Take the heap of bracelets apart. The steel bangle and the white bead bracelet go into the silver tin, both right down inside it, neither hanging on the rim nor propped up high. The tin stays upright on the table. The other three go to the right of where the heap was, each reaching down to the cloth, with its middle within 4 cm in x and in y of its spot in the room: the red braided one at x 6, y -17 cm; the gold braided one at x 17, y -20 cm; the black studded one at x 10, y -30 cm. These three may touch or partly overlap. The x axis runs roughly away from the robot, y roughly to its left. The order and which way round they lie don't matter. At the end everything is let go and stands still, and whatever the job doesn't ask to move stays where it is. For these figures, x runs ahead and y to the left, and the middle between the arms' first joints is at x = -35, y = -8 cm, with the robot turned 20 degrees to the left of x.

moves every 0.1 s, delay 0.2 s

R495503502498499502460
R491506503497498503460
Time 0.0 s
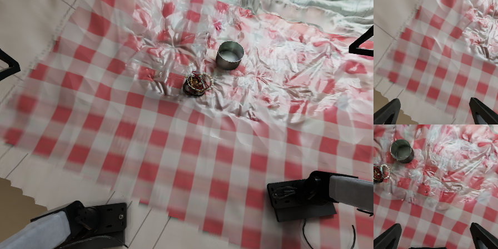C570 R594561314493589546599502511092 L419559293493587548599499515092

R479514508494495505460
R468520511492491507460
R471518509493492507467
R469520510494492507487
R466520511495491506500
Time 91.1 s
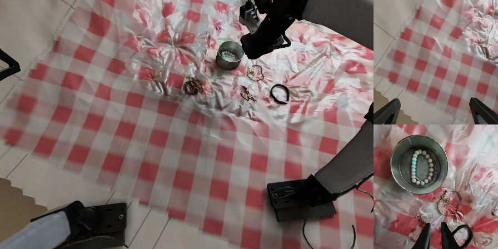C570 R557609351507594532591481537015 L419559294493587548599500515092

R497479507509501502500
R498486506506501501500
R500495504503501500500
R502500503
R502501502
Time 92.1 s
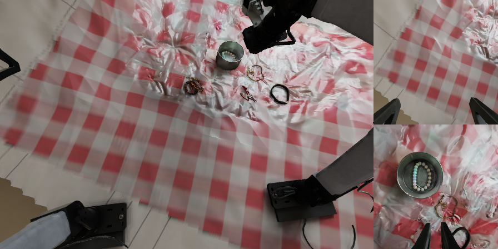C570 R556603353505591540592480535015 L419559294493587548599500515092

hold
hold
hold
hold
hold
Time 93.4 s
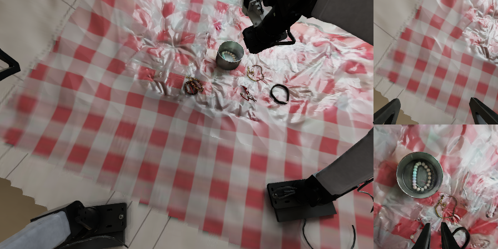C570 R556603353505591540592480535015 L419559294493587548599500515092

done
